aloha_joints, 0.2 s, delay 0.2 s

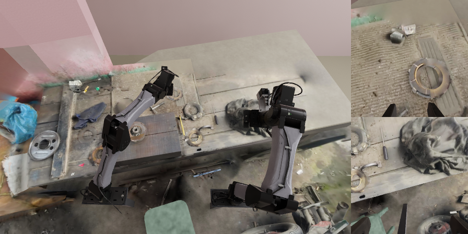R joints -14 76 98 -85 -4 -11, 270 -362 299, 44 -2 -90, -4 -100 0, 92. L joints -31 136 127 -40 -20 -21, 555 34 148, 71 -4 -70, -7 -100 -2, 36. Camera -95 -46 976, 48 2 -87, 2 -100 -1
[-0.548, 2.367, 2.225, -0.694, -0.345, -0.361, 0.39, -0.247, 1.335, 1.711, -1.486, -0.078, -0.193, 1.00]

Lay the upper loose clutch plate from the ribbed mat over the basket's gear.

[-0.530, 2.683, 2.447, -0.601, -0.416, -0.429, 0.40, -0.247, 1.335, 1.711, -1.486, -0.078, -0.193, 1.00]
